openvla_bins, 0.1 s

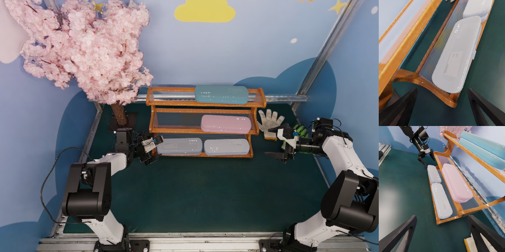R 319 63 805, -85 -6 53, 28 -90 34, 92. L -157 91 943, 56 -11 82, 41 90 -16, 92. Camera 877, 2 -63 -78

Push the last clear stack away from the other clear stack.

128 128 128 128 128 128 255 127 136 121 128 128 128 255
